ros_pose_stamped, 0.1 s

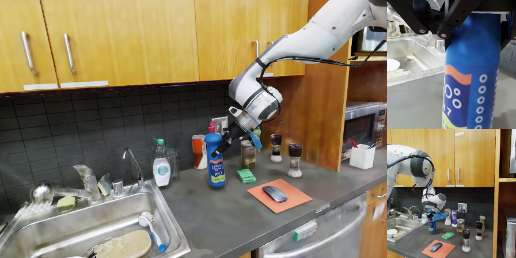R 653 208 167, 38 62 -68, 85 -52 0, 53. Camera -21 575 441, 90 -38 -21, -40 -91 -8
pose: {position: {x: 0.6526, y: 0.2081, z: 0.1667}, orientation: {x: -0.800, y: -0.448, z: -0.347, w: 0.196}}
gripper: {position: 0.0528}

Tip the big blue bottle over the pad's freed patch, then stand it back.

pose: {position: {x: 0.6721, y: 0.2039, z: 0.1552}, orientation: {x: -0.806, y: -0.419, z: -0.369, w: 0.197}}
gripper: {position: 0.0124}
